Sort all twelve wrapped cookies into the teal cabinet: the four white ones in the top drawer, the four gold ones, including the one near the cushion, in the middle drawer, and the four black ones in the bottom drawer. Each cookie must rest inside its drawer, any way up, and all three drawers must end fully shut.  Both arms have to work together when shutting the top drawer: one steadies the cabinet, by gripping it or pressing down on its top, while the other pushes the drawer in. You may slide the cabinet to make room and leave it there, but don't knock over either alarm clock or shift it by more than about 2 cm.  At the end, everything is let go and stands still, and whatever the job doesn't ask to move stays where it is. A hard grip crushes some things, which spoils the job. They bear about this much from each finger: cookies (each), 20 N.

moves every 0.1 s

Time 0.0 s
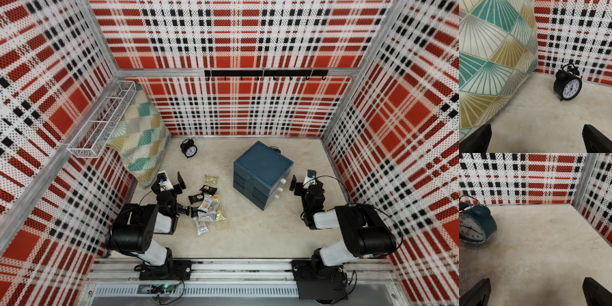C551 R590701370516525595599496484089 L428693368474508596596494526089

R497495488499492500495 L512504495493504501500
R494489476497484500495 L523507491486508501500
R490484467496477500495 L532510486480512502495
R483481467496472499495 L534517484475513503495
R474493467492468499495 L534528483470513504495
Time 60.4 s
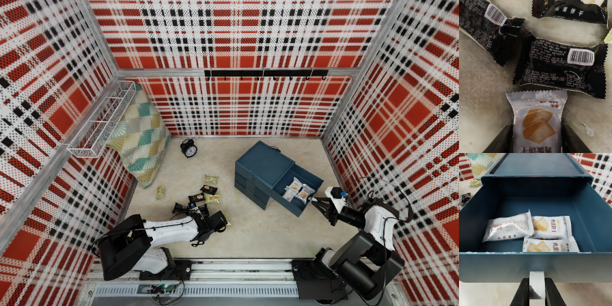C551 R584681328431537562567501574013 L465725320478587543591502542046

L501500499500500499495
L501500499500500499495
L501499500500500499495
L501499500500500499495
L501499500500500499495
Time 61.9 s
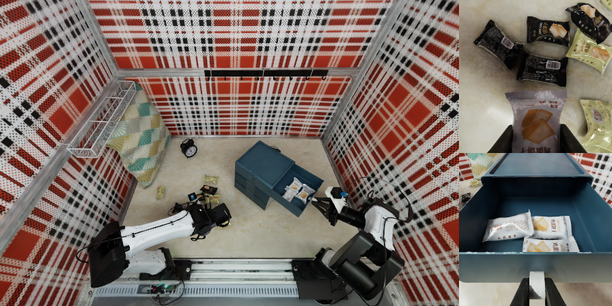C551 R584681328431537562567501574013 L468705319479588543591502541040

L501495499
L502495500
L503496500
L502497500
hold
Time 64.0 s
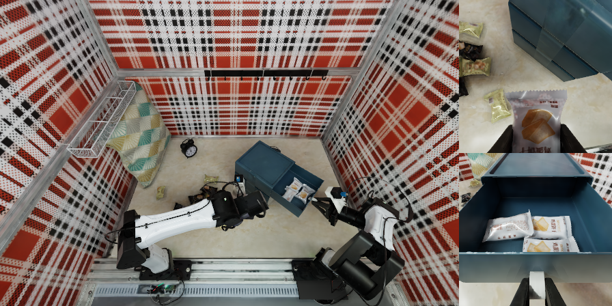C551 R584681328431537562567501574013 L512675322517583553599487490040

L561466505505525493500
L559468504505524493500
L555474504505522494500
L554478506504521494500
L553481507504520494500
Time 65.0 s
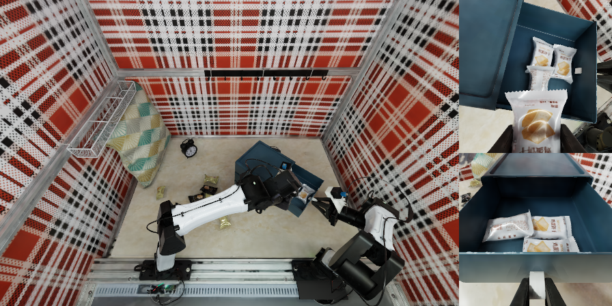C551 R584681328431537562567501574013 L551663327548577542580480444040

L554492519505519490500
L554496519505519490500
L553500518504520491500
L549503517503519492500
L537511512500515496500
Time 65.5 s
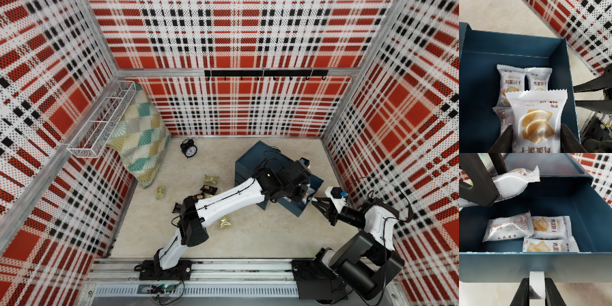C551 R584681328431537562567501574013 L566666333558574534568478431040

L523517507497512500500
L512520503496509503500
L507519502496507503500
L504518503496505502500
L504515504497504501500
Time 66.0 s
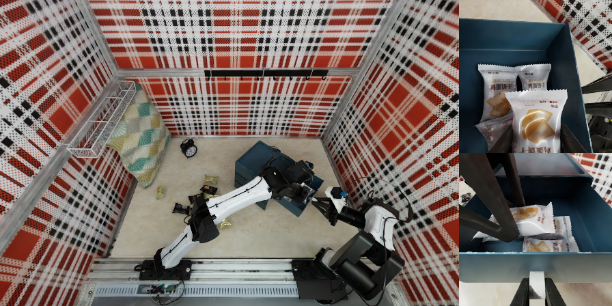C551 R584681328431537562567501574013 L571675333556579524564477426040

L505510505498504500500
L506508506499503498500
L507507506500503497500
L507507506500503497500
L507505506501502496500
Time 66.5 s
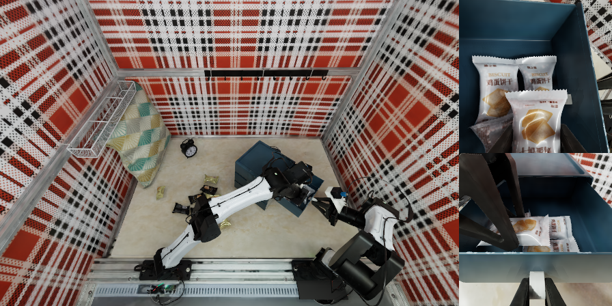C551 R584681328431537562567501574013 L570678333554581522563478426040

L508504507501502495500
L507506507501502495500
L506502506501502496517
L504500506501502496517
L502500506501501497511
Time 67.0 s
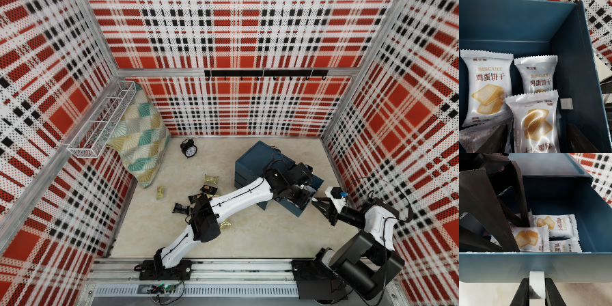C551 R584681328431537562567501574013 L572680333555580521563477426056

L502500506501501497500
L502499506501501497500
L501498506501501497500
L501498505
L500498504
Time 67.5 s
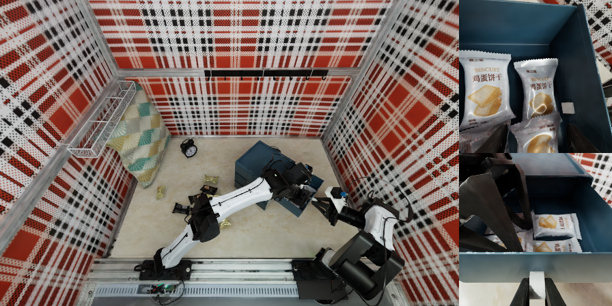C551 R584681328431537562567501574013 L572681334557579521562476425056

L500498503
L499498501
hold
L499498499
L499498499
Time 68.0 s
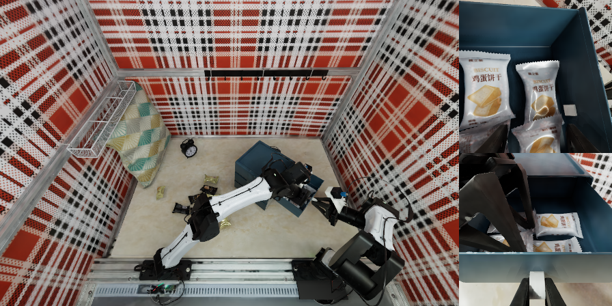C551 R584681328431537562567501574013 L572681335558579521561476425056

L499498499
L499498500
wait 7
L500488500508500501500
L500478501517499502500
L499469502524499502500
L499462503529499501500
L493458506523500500500
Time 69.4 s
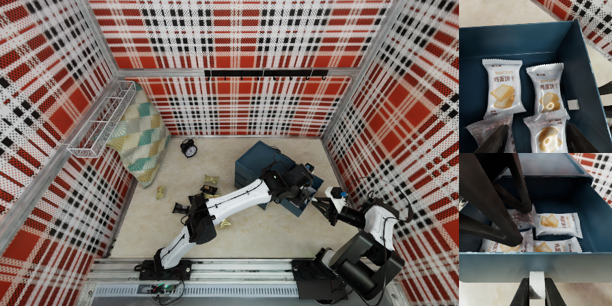C551 R584681328431537562567501574013 L569675336554576536562493422057

L488458513517499500500
L481464520510499499500
L472469526506499500500
L467472527503500501500
L466479526501501502500
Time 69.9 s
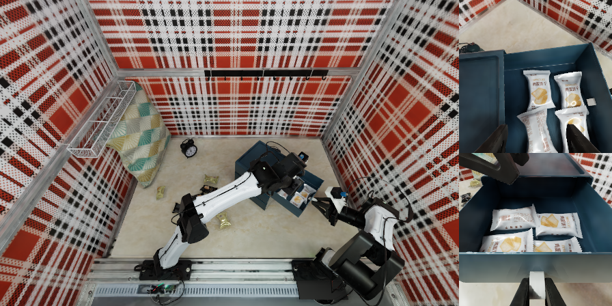C551 R584681328431537562567501574013 L559664344551573545565501424057

L469488523498502503500
L472493521497504503500
R500500500500500500539 L473494522497504503500
R500500500500500500539 L473493522497504502500
R500498501502500500528 L485491513499504500500
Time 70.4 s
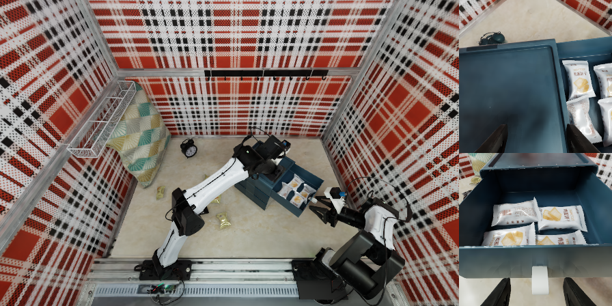C551 R584683327431541560567505574051 L544663356546578542566502425057

R500493503505500500500 L490497509499504500500
R500492503506500500500 L493502506499505500500
R500492503505500500500 L498507504499505499500
R500493503505500500500 L501512502500504499500
R500493503505500500500 L505510501501503498500
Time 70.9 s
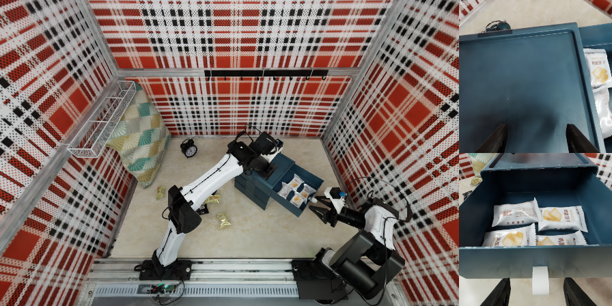C551 R584683327431540560567505574051 L539667359543582538564502423057

R500494503504500500500 L510505500502503496500
R501495502503500499500 L512500502503502494500
R501497502 L511500502503502494500
R501498501 L511503502503502495500
R501499501 L511506502502502496500
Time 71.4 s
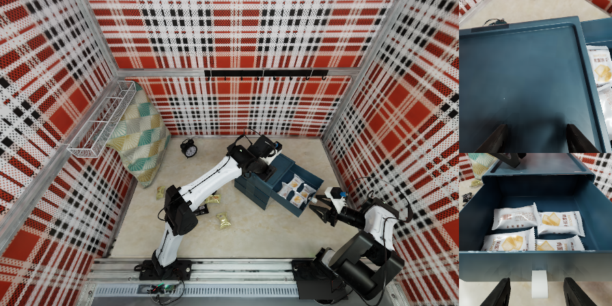C551 R584682328431538561567503574051 L539669358545580539564502423057

L510509502502502497500
L509509501
L508511501
L508515500
L507515500
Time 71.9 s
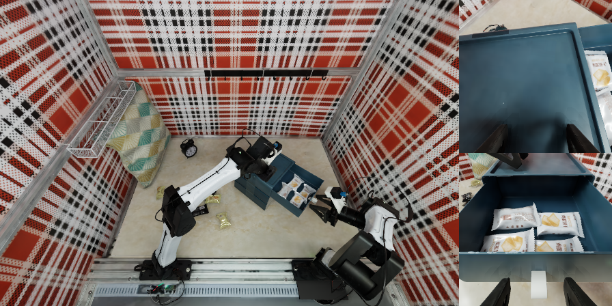C551 R584681328431538561567502574051 L540669359548578541563501423057

L506514499
L506514499
L506514499
L506514499
L506514499
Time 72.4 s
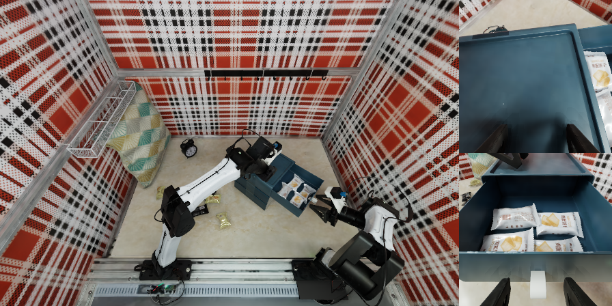C551 R584681328431538561567501574051 L540669359548577541563501423057

L505514499
L505514499
L503514499498501502500
L502513499497500503500
L501516499497500503500
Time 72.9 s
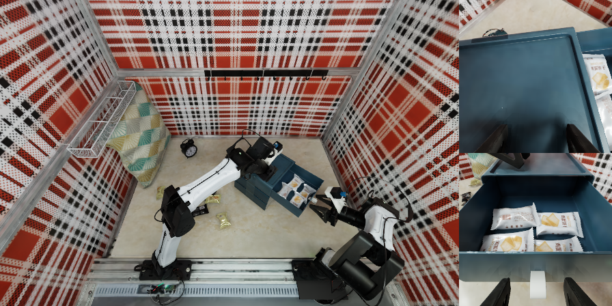C551 R584681328431538561567501574051 L541669360549576541563501422057

L501519499497500503500
L500522499497500503500
L499523498497500503500
L497523496496500505500
L494522494495500506500
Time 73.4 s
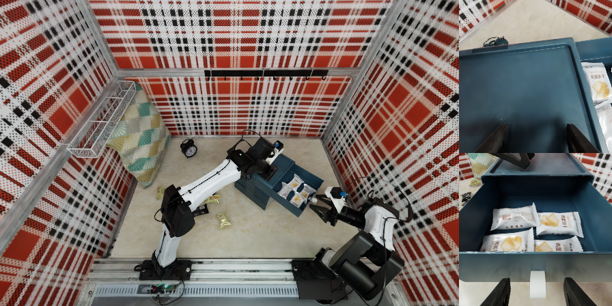C551 R584681328431538561567502574051 L543669361552573544563501422057

L493522494494500507500
L492522494494500507500
L492522494494500507500
L493522493494500507500
L493522493494500507500
L493522493494500507500
R492499513500502501500 L493522494494500507500
R485497525500504501500 L493522494494500507500
R479496536500506501500 L493522494494500507500
R488497533499508503500 L493522493494500507500
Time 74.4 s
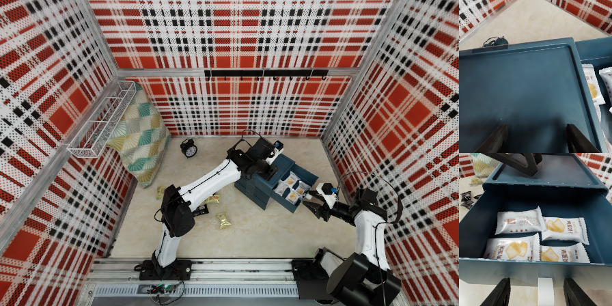C551 R577680332430539560565498576051 L543669361552573544563501422057

R491497537499510505500 L493522493494500507500
R488497540500510504500 L493522493494500507500
R479497541501508503500 L492522494494500507500
R487494533503508501500 L492522494494500507500
R488495531504507501500 L493522494494500507500
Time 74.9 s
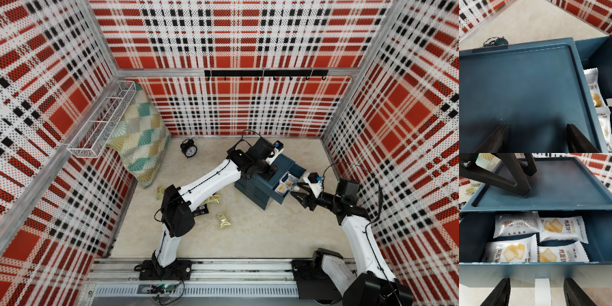C551 R568680343431539561568504574051 L543669361552573544563501422057

R487499527503505500500 L493522493494500507500
R485502522503502499500 L493522493494500507500
R487503520503502499500 L493522493494500507500
R490502518503503499500 L493522494494500507500
R491502516503502499500 L493522494494500507500
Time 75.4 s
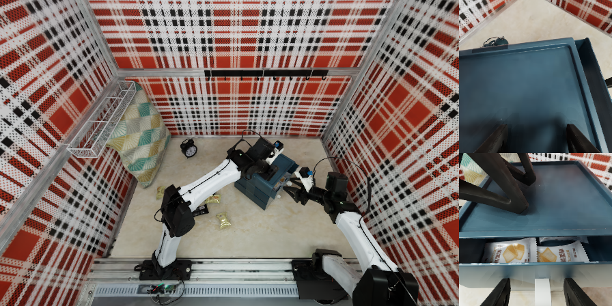C551 R561680348431540560567504574051 L543669361552573544563501422057

R492502515503502499500 L493522494494500507500
R495501514504502499500 L493522493494500507500
R496499513504502499500 L493522493494500507500
R496498513504501499500 L493522494494500507500
R495498513504501500500 L492522494494500507500
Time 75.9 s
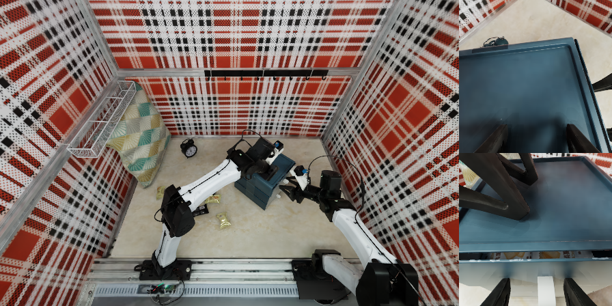C551 R558682350431541559567506574051 L543669361552573544563501422057

R495496513505501500500 L492522494494500507500
R496494512506501500500 L493522493494500507500
R498493510506501499500 L493522493494500507500
R499493509506500499500 L493522493494500507500
R499493509506500499500 L492522494494500507500
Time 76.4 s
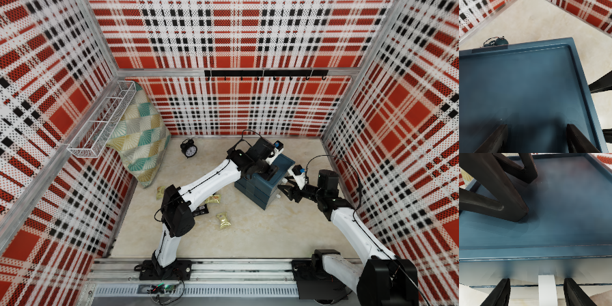C551 R557683351431542559568506573051 L543669361552573544563501422057

R499492509506500500500 L493522494494500507500
R499492509506500500500 L493522493494500507500
R499492509506500500500 L493522493494500507500
R499492508507500500500 L493522493494500507500
R498491507506499500500 L492522493494500507500
R499491506506499500500 L492522493494500507500
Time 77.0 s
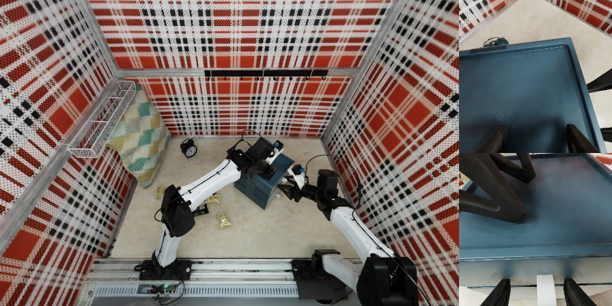C551 R557683352432542560568506573051 L543669361552573544563501422057

R499492505506499500500 L493522493494500507500
R499492505506500500500 L493522493494500507500
R502495502507499500500 L494507494496500505500
R505500500509498500500 L496492496497500503500
R506503497509498500500 L497485497498500502500
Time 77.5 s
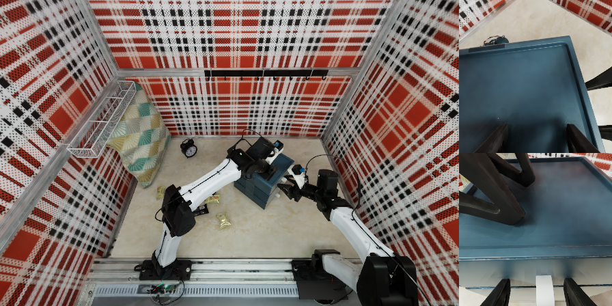C551 R557683353431539561567503574051 L543669361551575543563501422057

R508510497508498500500 L488479487499503502500
R509516497506500500500 L478473478500506502500
R510521497503501500500 L472467471501508501500
R507529497500501500492 L465467465501510502500
R504533499498501500492 L465468463502511500500
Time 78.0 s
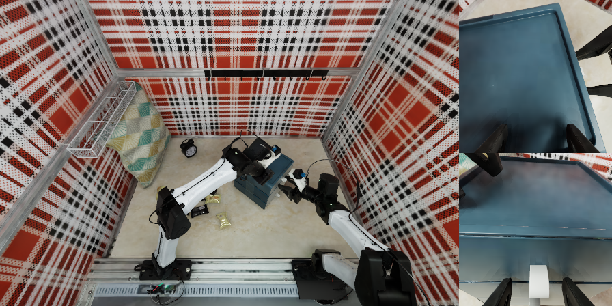C551 R558687354431534564567496574046 L535669353547581535557502418057

R502535500497502500495 L466468464504511499500
R501534497495501500490 L465469468504512498500
R500531494493501500490 L464471472504512498500
R499529492492501500494 L465472476505512497500
R499523492492501500500 L464479488505513497500
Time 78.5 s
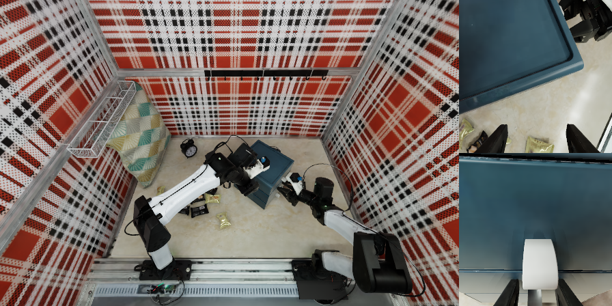C551 R558696354431535563567497575034 L520669341545586525544503410057

R500519491492501500500 L465486498505514497500
R501515492494501500500 L467491507505514497500
R501514492494501500500 L471496514505514497500
R501514492494501500500 L476496518505515497500
R501514492494501500500 L479496521506515496500
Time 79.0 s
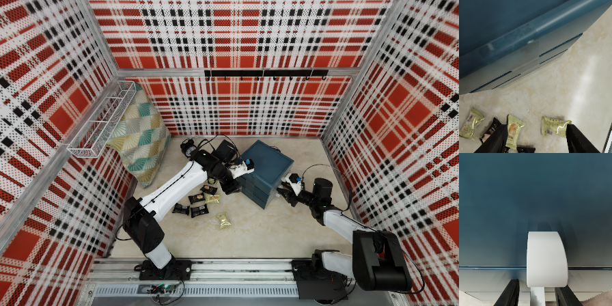C551 R557697354431536562566498575034 L505676345543589516532502405057

R501513492494501500500 L480501524506515497500
R502510495495501500500 L481508525504515498500
R502507497496501500500 L481510525504514499500
R502504498 L481509525504514499500
R502503499 L481506526505514499500
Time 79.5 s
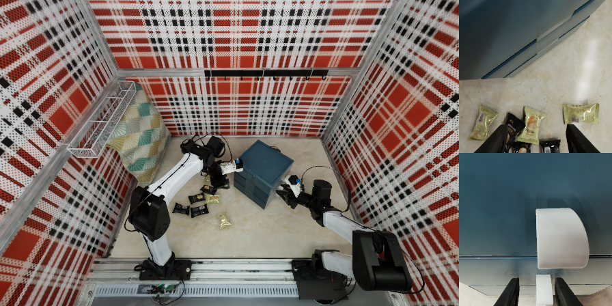C551 R557700352431539561567501574034 L494687354540591507519499402057

R502502499 L481503528506514498500
L481501531507514498505
L481501532507514498505
L481501531507514498500
L480503530506514499500
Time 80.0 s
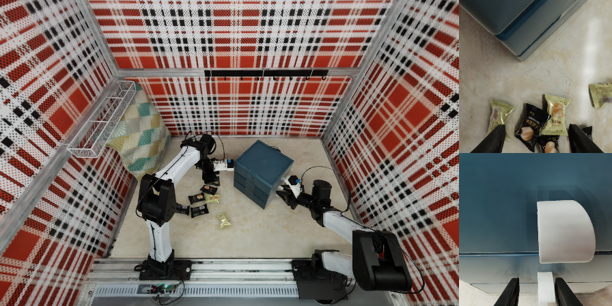C551 R557700352431539561567502574034 L484697365537593500505498400061

L479504530506514499500
L480504531505513500500
L481503529505512500500
L483500525505511500500
L484497520505509500500
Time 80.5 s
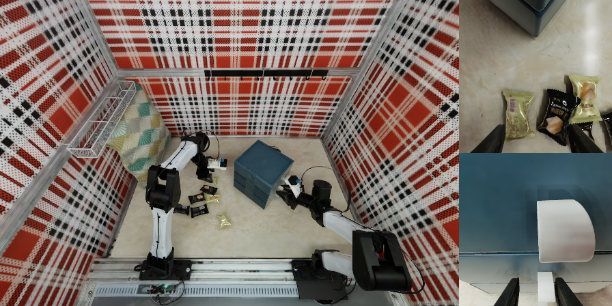C551 R557700352431539561567502574034 L476706374535594494493497400061

L486494518505508500500
L488492517506506500500
L490492515505505500500
L493490512505503500500
L494489513505503500500
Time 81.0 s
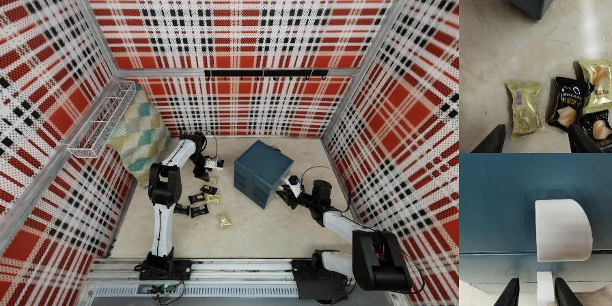C551 R557700352431539561567502574034 L472710378533594491484496401061

L493488513505502500500
L493489514505502500500
L492490513505501500500
L493489512504501500500
L495487510505501500500
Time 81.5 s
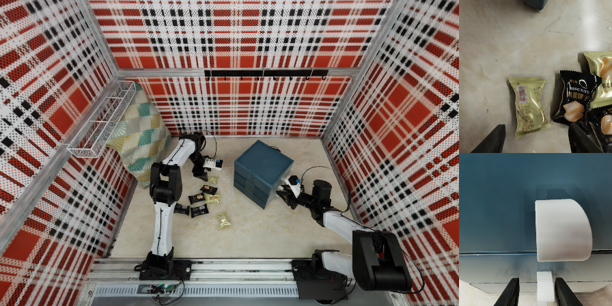C551 R557700352431539561567502574034 L470711380532594490481496402061

L497485510505500500500
L497484508505500500500
L498484508505499500500
L498484508505499499500
L498486507504499499500
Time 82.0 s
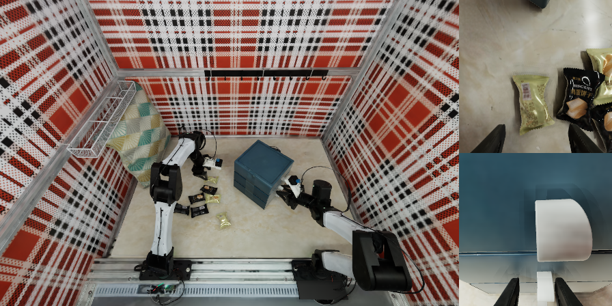C551 R557700352431539561567502574034 L470710381531595492481498402061

L499488505503499499500
L499490503
L501493501
L501495499
L501495500
L501495500
L501495500
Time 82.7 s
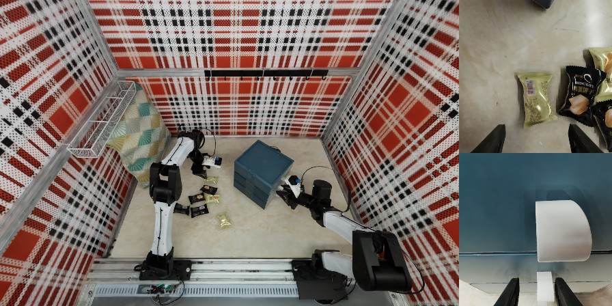C551 R557700352431539561567502574034 L469709382532595493481499402061

L501496500
L501497500
hold
hold
hold
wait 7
